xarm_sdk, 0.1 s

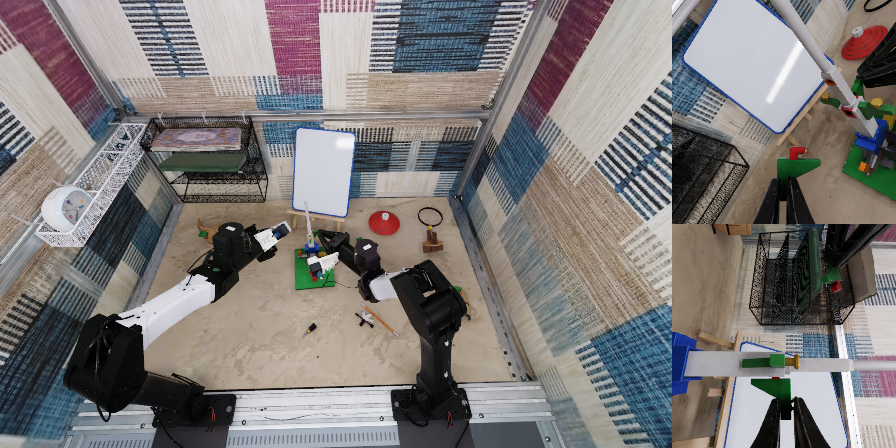R 438 -25 170, 70 72 1, -3 1 100, 7. L 423 108 217, 82 -47 -33, -55 -50 -67, 7. Camera -107 -65 902, 62 -1 -78, -2 -100 -1
right.set_servo_cartesian([438.0, -24.8, 170.1, 89.5, 1.6, 135.8])
right.set_gripper_position(61)
left.set_servo_cartesian([423.1, 107.7, 217.3, -116.5, -41.8, -101.3])
left.set_gripper_position(62)

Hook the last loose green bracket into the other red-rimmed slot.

right.set_servo_cartesian([443.8, -31.4, 165.2, 90.3, 1.6, 133.7])
right.set_gripper_position(0)
left.set_gripper_position(0)
